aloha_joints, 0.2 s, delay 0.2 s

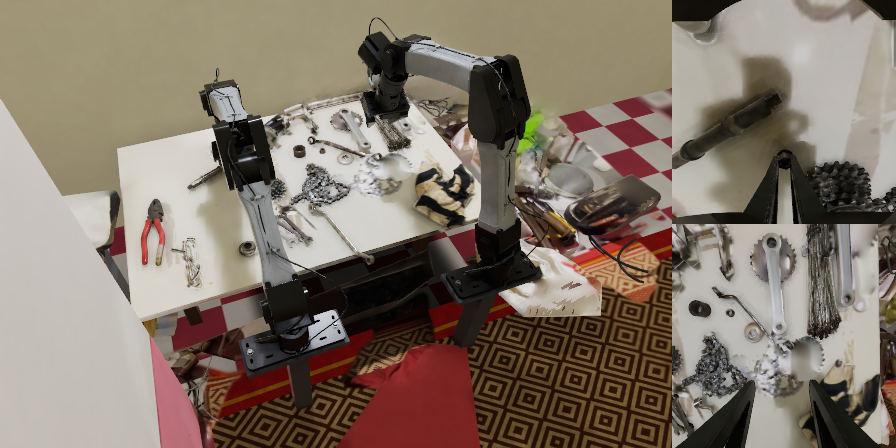R joints 16 108 97 -59 7 19, 426 -135 148, 36 -3 -93, -9 -100 0, 56. L joints 0 148 136 -76 0 6, 507 229 25, 5 0 -100, -10 -99 0, 14. Camera -441 303 856, 62 -23 -75, -35 -94 0
[-0.002, 2.581, 2.381, -1.322, 0.002, 0.099, 0.15, 0.273, 1.891, 1.687, -1.023, 0.126, 0.336, 0.61]

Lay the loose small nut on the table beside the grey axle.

[0.010, 2.573, 2.347, -1.293, -0.002, 0.099, 0.00, 0.273, 1.891, 1.687, -1.023, 0.126, 0.336, 0.61]
